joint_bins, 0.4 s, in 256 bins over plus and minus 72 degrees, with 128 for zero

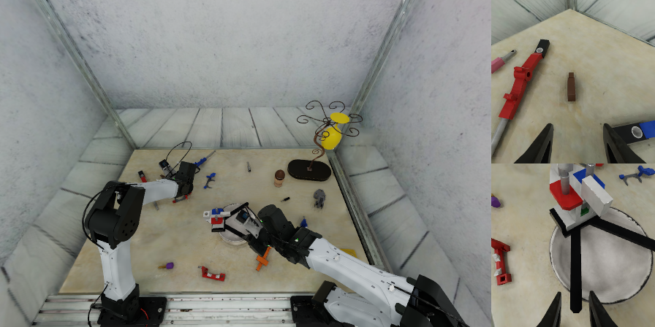R joints 43 65 35 -17 -12 -12, 204 -64 117, 35 60 -72, 87 -50 0, 27. L joints -17 120 72 -5 -50 -47, 485 290 63, 59 61 -52, 73 -68 2, 45. Camera -55 -55 792, 66 -1 -75, -1 -100 0

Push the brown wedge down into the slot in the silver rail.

128 128 128 128 128 128 73 134 136 130 140 132 135 121
